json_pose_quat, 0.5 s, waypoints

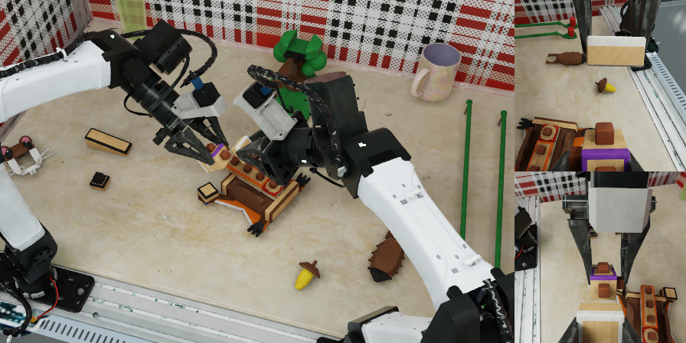R 185 -42 278, 22 83 -51, 97 -26 -1, 30. L 211 25 224, -21 -81 -54, -97 23 2, 42. Camera -397 -216 952, 62 17 -77, 27 -96 0
{"right": {"position": [0.185, -0.042, 0.278], "rotation": [0.305, -0.689, -0.528, -0.392], "gripper": 0.030}, "left": {"position": [0.211, 0.025, 0.224], "rotation": [0.382, 0.548, -0.686, 0.289], "gripper": 0.042}}

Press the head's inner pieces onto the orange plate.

{"right": {"position": [0.185, -0.041, 0.279], "rotation": [0.304, -0.686, -0.528, -0.398], "gripper": 0.000}, "left": {"position": [0.210, 0.021, 0.233], "rotation": [0.391, 0.533, -0.687, 0.301], "gripper": 0.000}}
